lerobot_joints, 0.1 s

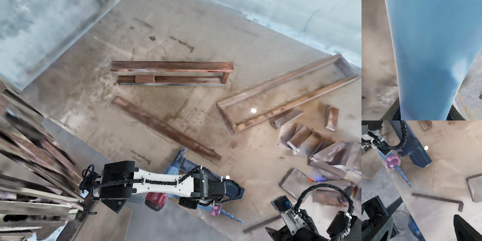R joints -9 81 91 -93 -22 -70, 246 -284 263, 16 36 -92, 89 -46 -3, 78. L joints -58 118 89 -67 7 14, 171 -10 59, -17 2 -99, -94 -31 15, 44. Camera 119 -9 955, 34 21 -92, 54 -84 0
{"right_j1.pos": -9.1, "right_j2.pos": 81.5, "right_j3.pos": 90.8, "right_j4.pos": -92.8, "right_j5.pos": -22.5, "right_j6.pos": -69.6, "right_grip.pos": 83, "left_j1.pos": -58.4, "left_j2.pos": 118.0, "left_j3.pos": 89.3, "left_j4.pos": -67.4, "left_j5.pos": 7.5, "left_j6.pos": 14.1, "left_grip.pos": 47}

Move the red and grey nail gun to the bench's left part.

{"right_j1.pos": -9.1, "right_j2.pos": 81.5, "right_j3.pos": 90.8, "right_j4.pos": -92.8, "right_j5.pos": -22.5, "right_j6.pos": -69.6, "right_grip.pos": 85, "left_j1.pos": -56.0, "left_j2.pos": 109.3, "left_j3.pos": 89.0, "left_j4.pos": -72.5, "left_j5.pos": 7.1, "left_j6.pos": 15.5, "left_grip.pos": 0}
